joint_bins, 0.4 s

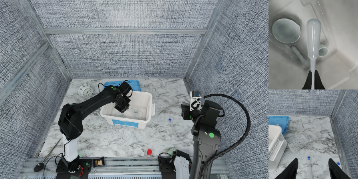R joints -23 41 61 -51 -18 -14, 232 -347 306, 86 -4 -51, -2 -100 4, 54. L joints -41 113 100 -59 6 -93, 322 -5 130, 15 -27 -95, 75 -60 29, 6. Camera -131 -53 877, 64 -1 -77, -1 -100 0

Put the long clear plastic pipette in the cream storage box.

128 128 128 128 128 128 150 125 147 124 137 121 118 0
